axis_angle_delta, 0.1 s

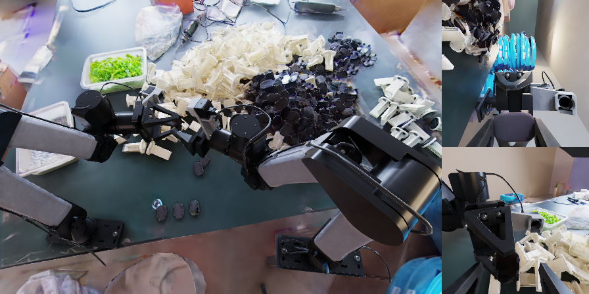R 262 54 176, 40 92 -1, 92 -40 -1, 66. L 264 74 178, 9 -100 0, 0 0 100, 42. Camera -50 -91 632, 48 8 -87, 9 -99 -4

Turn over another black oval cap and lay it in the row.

right position: 0.1 0.7 0.0; rotation: 0.12 0.06 -0.99 1.3; gripper: 6.7
left position: 0.0 0.0 0.0; rotation: -0.33 -0.89 0.31 0.2; gripper: 3.2
